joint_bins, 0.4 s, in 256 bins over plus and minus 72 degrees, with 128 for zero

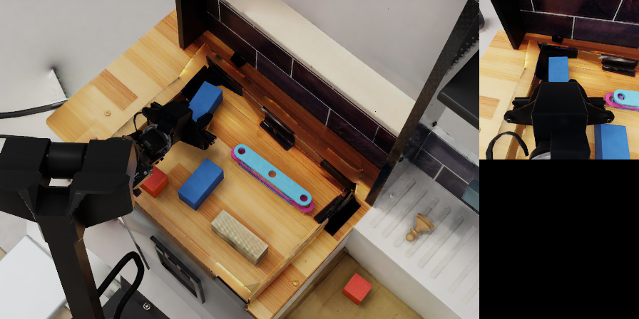R joints 37 20 45 -134 29 159, 309 162 26, 76 11 -64, 14 -99 0, 29. Camera 28 -152 857, 30 25 -92, 64 -77 0

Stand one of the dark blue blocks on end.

130 115 129 145 119 107 81
